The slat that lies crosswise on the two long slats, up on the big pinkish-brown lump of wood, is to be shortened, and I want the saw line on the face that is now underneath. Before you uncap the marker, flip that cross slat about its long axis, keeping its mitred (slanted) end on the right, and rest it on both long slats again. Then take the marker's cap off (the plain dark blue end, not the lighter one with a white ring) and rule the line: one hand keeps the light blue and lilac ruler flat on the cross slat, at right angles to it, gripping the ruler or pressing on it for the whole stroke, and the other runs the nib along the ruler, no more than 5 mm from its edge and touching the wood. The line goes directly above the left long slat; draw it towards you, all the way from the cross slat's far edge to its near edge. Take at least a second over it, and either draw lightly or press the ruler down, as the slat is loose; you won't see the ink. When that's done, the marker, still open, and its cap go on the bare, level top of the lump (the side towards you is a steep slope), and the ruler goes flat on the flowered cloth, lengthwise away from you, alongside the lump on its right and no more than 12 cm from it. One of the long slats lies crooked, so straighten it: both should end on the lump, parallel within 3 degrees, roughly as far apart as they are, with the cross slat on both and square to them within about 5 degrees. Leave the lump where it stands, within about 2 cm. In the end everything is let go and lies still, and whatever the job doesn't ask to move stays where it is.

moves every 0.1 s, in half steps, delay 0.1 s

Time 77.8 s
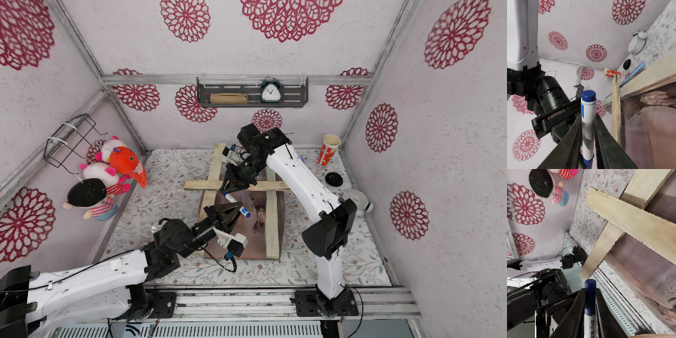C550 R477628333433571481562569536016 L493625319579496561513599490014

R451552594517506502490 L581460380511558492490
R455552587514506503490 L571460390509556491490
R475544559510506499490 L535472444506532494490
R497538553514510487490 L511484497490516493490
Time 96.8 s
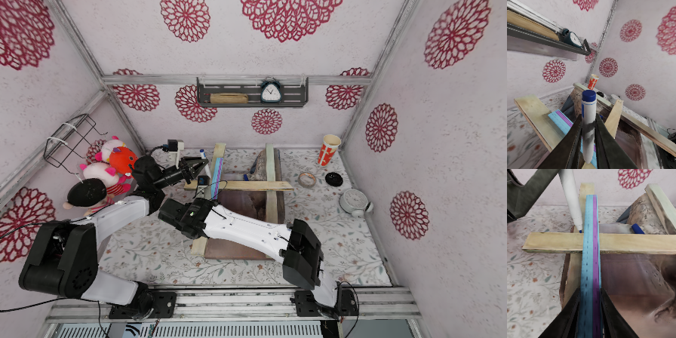C550 R464648335503565576600498497028 L459626367585499553550470419014

L504506500
L504510500
L504510502
L504510500
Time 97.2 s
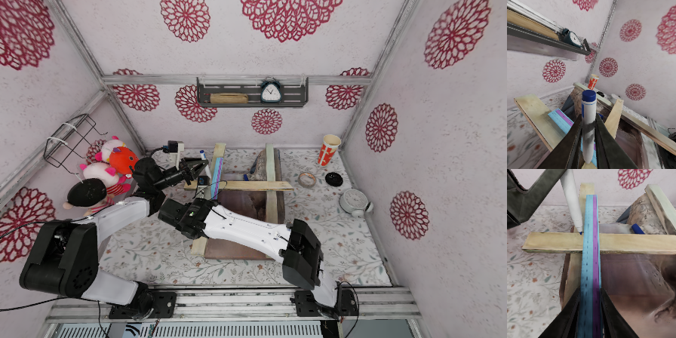C550 R464648335504565576600498497028 L459627367585498553550471419014

L504510502
L504512502
L504512502
L504512502
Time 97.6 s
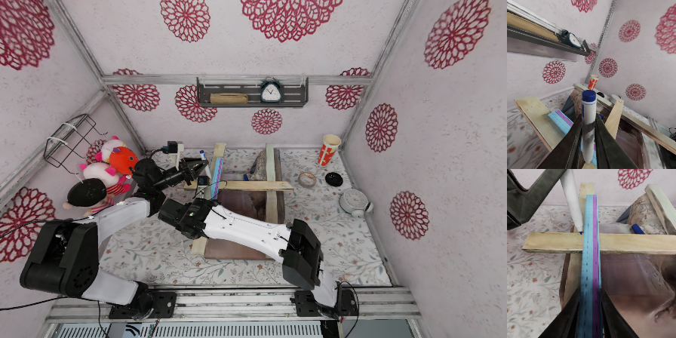C550 R464648335504565576600498497028 L459627366585497553550472418014

L504512502
L504512502
L504512502
L504512502
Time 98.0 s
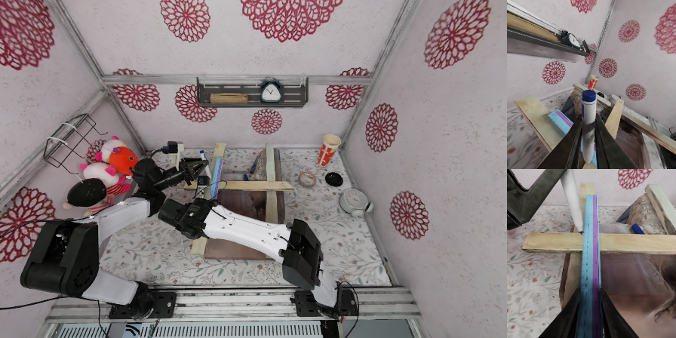C550 R464648335504565576600498497028 L459627366585497553550472418014

L502510501
L502512501
L502512501
L502510501
L502510501
L500510500
L500510500
L500510500
L500510500
L500510500
L500510500
L500510500
L501508498
L501508498
L503508495
L504506493
